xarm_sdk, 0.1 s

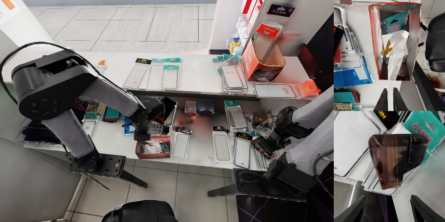R 183 -433 -224, -1 -25 -97, 52 -83 20, 66. L 160 163 -160, 0 4 -100, -99 -10 -1, 9. Camera -83 -8 474, 52 11 -84, 12 -99 -6
right.set_servo_cartesian([182.6, -432.7, -224.1, 168.2, 8.1, 30.7])
right.set_gripper_position(610)
left.set_servo_cartesian([160.1, 162.7, -159.8, -179.6, 2.2, -84.1])
left.set_gripper_position(83)

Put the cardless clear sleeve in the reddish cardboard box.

right.set_servo_cartesian([180.7, -434.6, -223.1, 167.8, 8.1, 30.4])
right.set_gripper_position(614)
left.set_servo_cartesian([159.1, 155.5, -201.2, -180.0, 0.8, -85.3])
left.set_gripper_position(0)
